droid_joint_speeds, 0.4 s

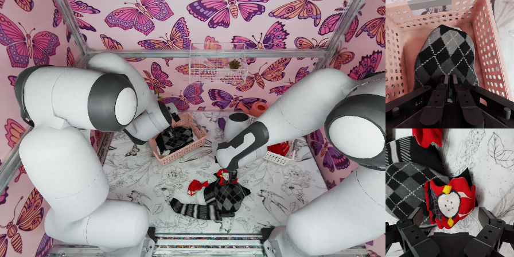R joints 15 4 19 -158 7 153 -112, 287 -102 62, -16 -1 -99, 98 6 -16, 85. L joints -5 11 -11 -143 -46 161 50, 482 164 96, 14 -31 -94, -92 -40 0, 4. Camera -136 61 890, 64 1 -77, 1 -100 0

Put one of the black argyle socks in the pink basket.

[0.00, 0.03, 0.00, 0.00, -0.01, 0.02, 0.00, 0.00, 0.00, 0.00, -0.01, 0.00, 0.00, 0.01, 0.00, 1.00]
